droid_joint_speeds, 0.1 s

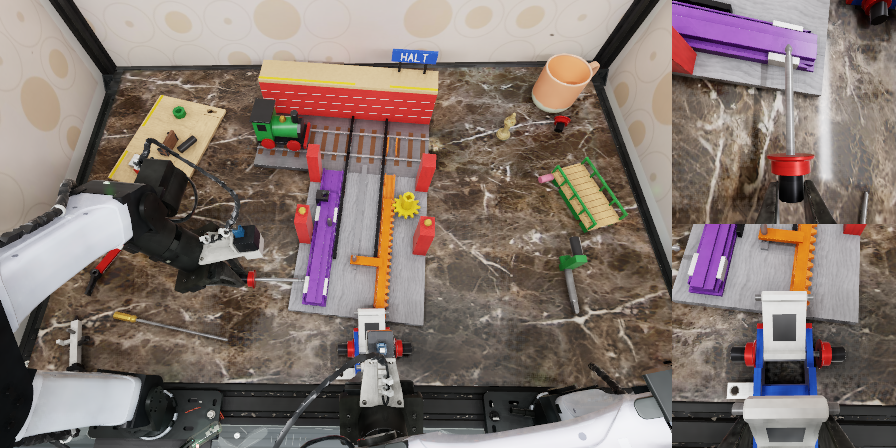R joints 103 96 61 -62 37 103, 45 -36 85, 59 0 -80, 2 -100 1, 43. L joints -6 86 47 -54 32 81, 208 191 63, -11 -53 -84, -99 -3 14, 17. Camera -3 5 702, 43 3 -90, 1 -100 -3

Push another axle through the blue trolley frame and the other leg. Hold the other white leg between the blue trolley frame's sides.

[0.00, 0.00, 0.00, 0.00, 0.00, 0.00, 1.00, -0.41, -0.29, -0.32, 0.13, 0.11, -0.47, 1.00]
